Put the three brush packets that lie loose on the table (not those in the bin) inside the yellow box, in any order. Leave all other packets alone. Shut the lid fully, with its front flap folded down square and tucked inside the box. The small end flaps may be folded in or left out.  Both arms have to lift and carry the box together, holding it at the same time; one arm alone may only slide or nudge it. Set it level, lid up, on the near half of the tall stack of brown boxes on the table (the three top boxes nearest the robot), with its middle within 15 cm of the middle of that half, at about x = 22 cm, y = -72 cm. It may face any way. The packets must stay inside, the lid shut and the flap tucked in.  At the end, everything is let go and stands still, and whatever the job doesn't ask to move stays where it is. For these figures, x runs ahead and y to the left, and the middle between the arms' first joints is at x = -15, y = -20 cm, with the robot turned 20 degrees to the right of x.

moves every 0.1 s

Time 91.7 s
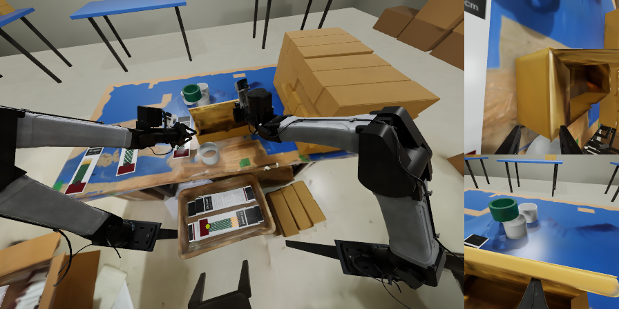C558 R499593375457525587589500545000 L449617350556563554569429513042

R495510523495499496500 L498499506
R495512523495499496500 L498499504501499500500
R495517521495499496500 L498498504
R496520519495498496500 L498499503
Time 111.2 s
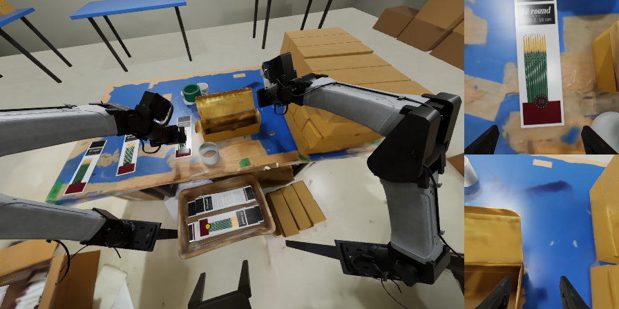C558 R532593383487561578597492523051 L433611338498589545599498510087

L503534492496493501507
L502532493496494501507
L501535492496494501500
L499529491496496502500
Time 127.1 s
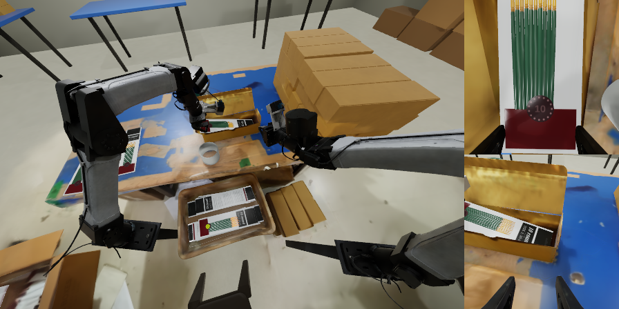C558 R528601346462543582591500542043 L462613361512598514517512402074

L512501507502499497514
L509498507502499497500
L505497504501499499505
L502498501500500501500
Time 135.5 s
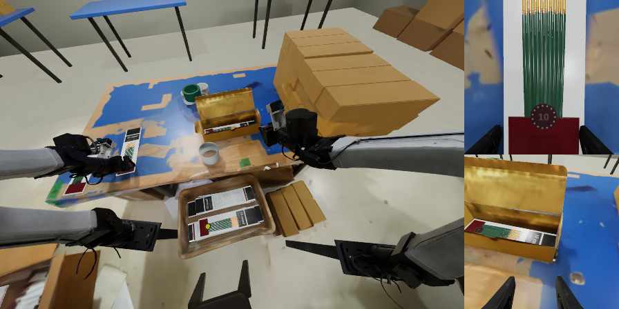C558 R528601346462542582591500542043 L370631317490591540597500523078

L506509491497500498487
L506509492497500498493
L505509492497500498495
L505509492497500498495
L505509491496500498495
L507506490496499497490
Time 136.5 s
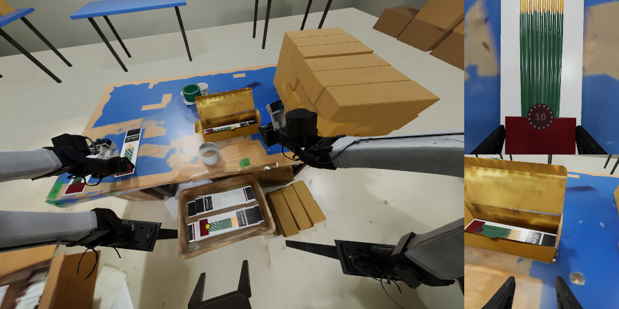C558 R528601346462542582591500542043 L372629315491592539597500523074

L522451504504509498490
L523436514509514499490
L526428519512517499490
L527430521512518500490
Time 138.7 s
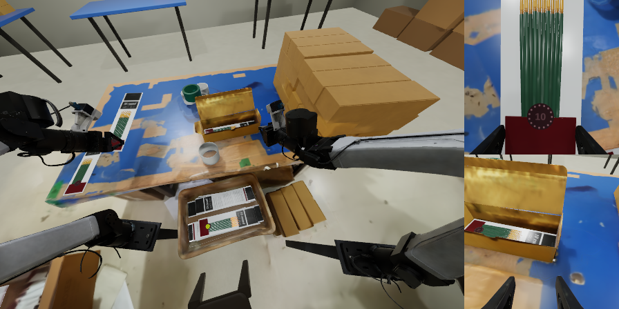C558 R528601346462542582591500542043 L384594325503582557600500495074

L519498511500509502490
L526497516501512503490
L533498519500515504490
L533498521500516505490
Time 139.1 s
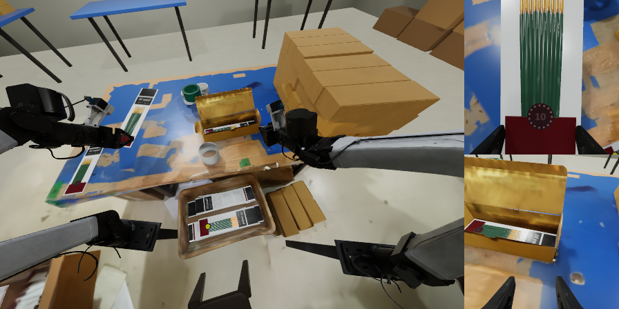C558 R528601346462542582591500542043 L394592329511582556598501479074

L525498519501513505490
L524497520501513505490
L527498521502513506490
L525498520502512505490
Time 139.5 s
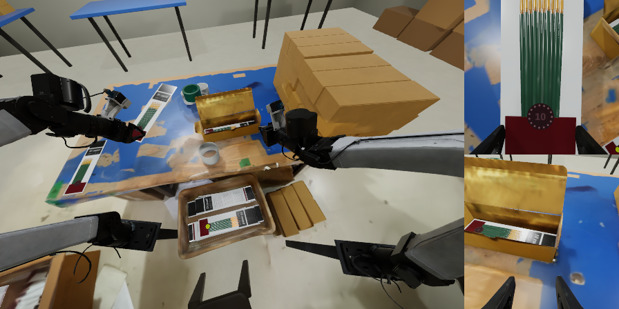C558 R528601346462542582591500542043 L405590335519582555592504462074

L527498521502513506490
L527497522502514506490
L525497522502513506490
L527499521502514505490
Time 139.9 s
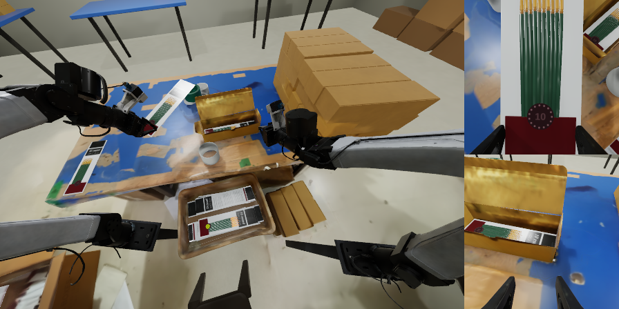C558 R528601346462542582591500542043 L416588341525581552585508447074

L528499521501514506490
L526500519501513505490
L528500520501514505490
L529502518500515506490
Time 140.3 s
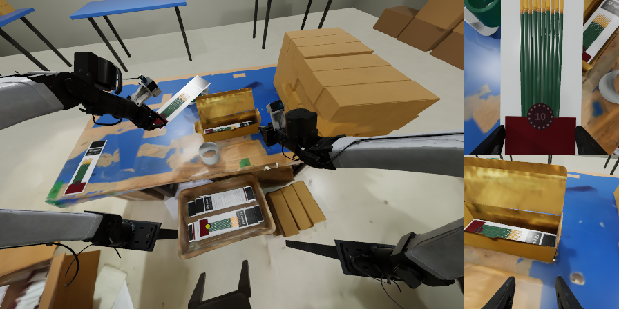C558 R528601346462542582591500542043 L426586348530581550575513435074

L527502517500514505490
L529503516499515505490
L530503516499516505490
L527504514499514504490
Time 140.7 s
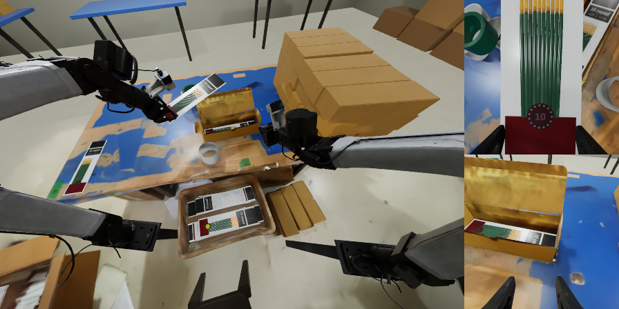C558 R528600346462542582591500542043 L436584355535581547562518424074

L530505513498516504490
L532506513498517505490
L525506510498513504490
L525509508497513505490
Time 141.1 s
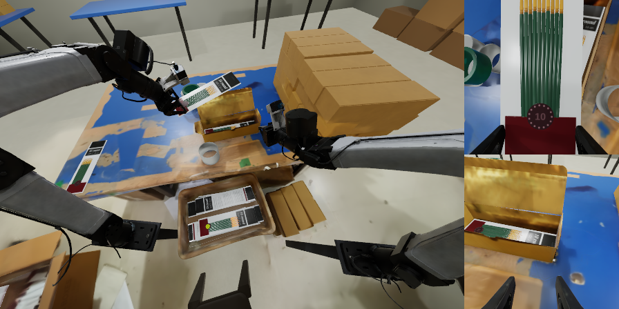C558 R528600346462542582591500542043 L446582360539581543549521415074

L524511506496514506490
L525514508495514510490
L524521503493514513490
L516528496491511517490
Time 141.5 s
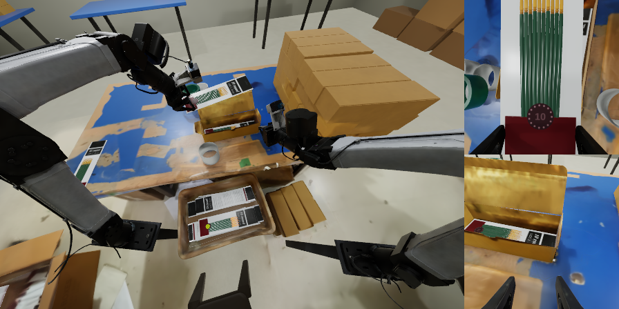C558 R528601346462542582591500542043 L456582364539584537534524409074

L507531492491507518490
L500531491491504518490
L495526492492502515490
L494523495494501513490
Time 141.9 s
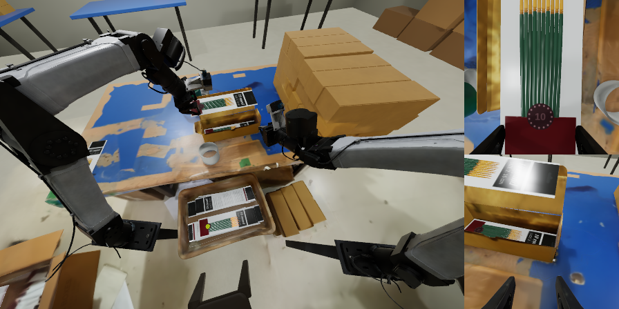C558 R528600346462542582591500542043 L460587362531590530524523406074

L494522495494501512490
L495522496494501512490
L497522496494501513490
L496521496495501511490
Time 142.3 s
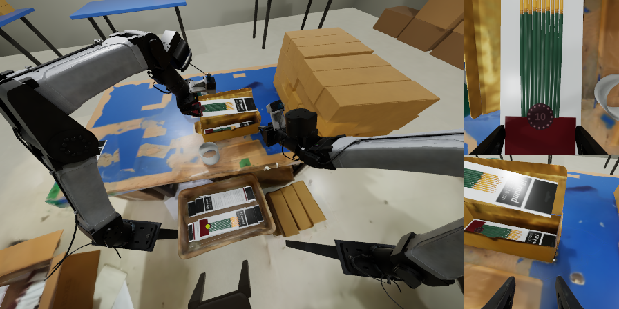C558 R528600346462542582591500542043 L461589362524593528520523405074

L495520495495500510490
L494519495495500509490
L494517497495499508490
L495516498496499506490
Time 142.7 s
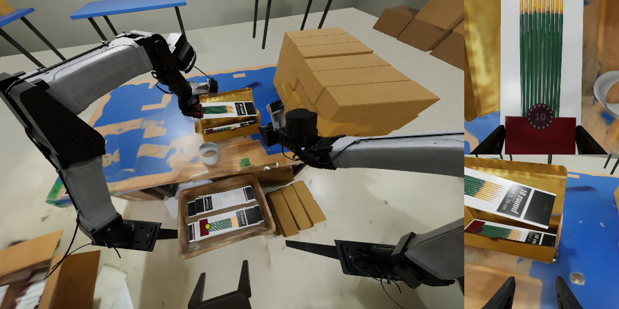C558 R528600346462542582591500542043 L461590361520594526518523404074

L494515498496499505490
L494515498496499505490
L494515498496499505490
L495514498496499505490
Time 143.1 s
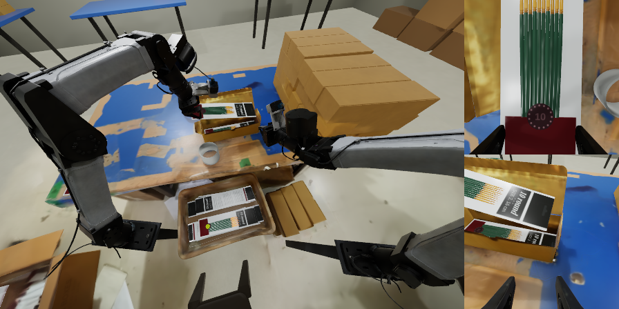C558 R528600346462542582591500542043 L461591361519595525518522404074

L495513498497499504490
L497508499498499502490
L498503499
L499502498
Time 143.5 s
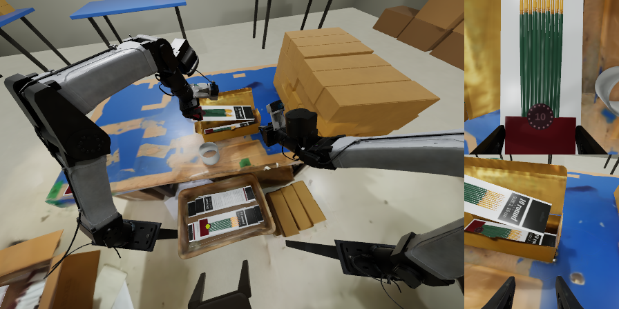C558 R528600346462542582591500542043 L460593361516596524518521404074

L500502499
L500502499
L500502499
L500502499
L500502499
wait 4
L503505501
L505510503500500498490
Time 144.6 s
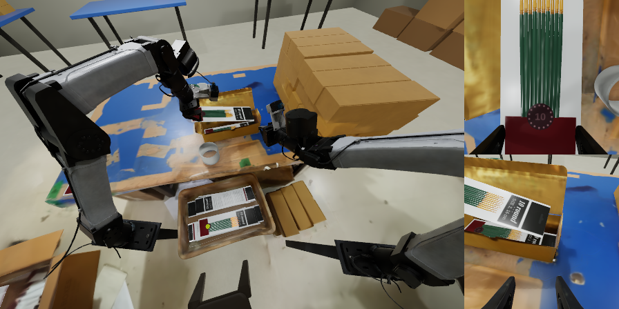C558 R528600346462542582591500542043 L460594361516596523517520404074

L507519503499499498490
L510526504498499497490
L513529505497499496490
L514531506497499496490
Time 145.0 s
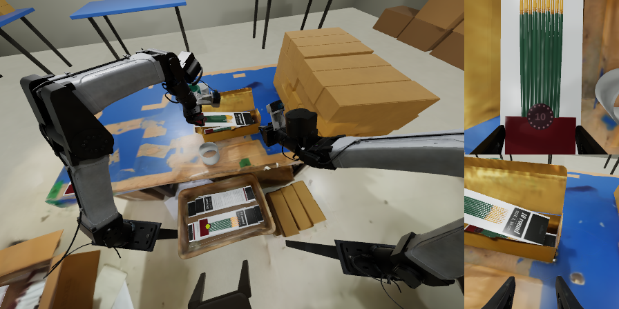C558 R528600346462542582591500542043 L461603361515597519518517403074

L516526507497499496490
L517520508498499496490
L517515508499499496490
L517510509500499495490
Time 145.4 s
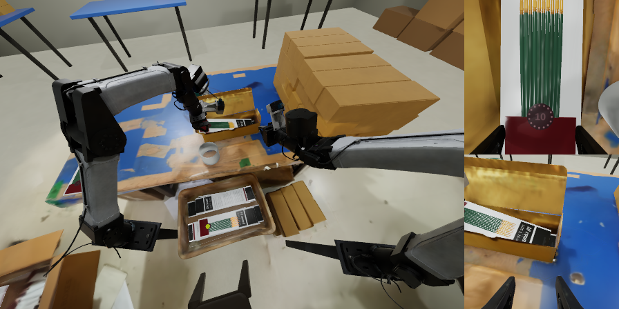C558 R528600346462542582591500542043 L464612361515598515519512403074

L515503509502500495506
L512501509502500496500
L510499507502500497514
L508497506502500497505
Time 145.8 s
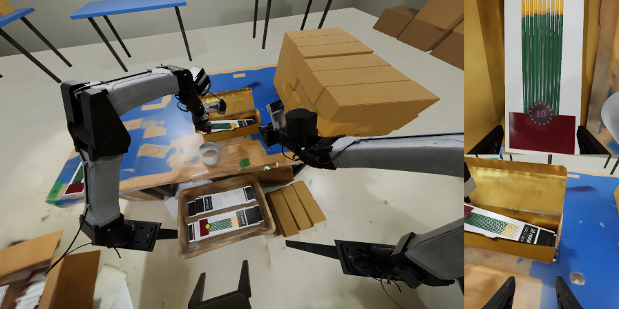C558 R528600346462542582591500542043 L465614362517597515520512403080

L505497503501500498506
L501497502500501500500
L501488500501500499500
L500479499502500499500
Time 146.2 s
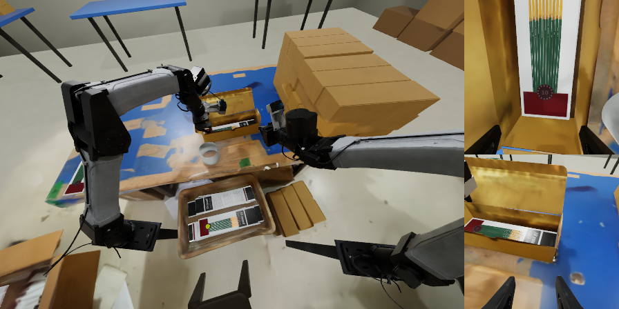C558 R528600346462542582591500542043 L466613362517597515520512403083

L499468499504500500500
L498456499506500500500
L487452498507501500500
L474451496507502500500
